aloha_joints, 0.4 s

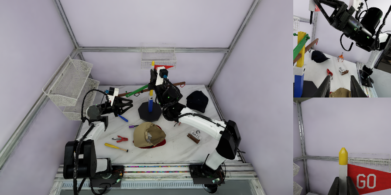R joints 49 96 82 38 30 -9, 395 28 465, 90 29 34, 32 -94 -5, 13. L joints 4 76 39 77 81 -55, 275 153 340, 17 -98 10, -95 -14 28, 33. Camera -130 74 885, 64 -2 -77, -1 -100 1
[0.068, 1.333, 0.689, 1.337, 1.415, -0.962, 0.36, 0.860, 1.681, 1.438, 0.657, 0.516, -0.153, 0.14]

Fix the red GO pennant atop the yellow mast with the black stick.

[0.068, 1.333, 0.689, 1.337, 1.415, -0.962, 0.36, 0.823, 1.758, 1.528, 0.634, 0.540, -0.209, 0.08]
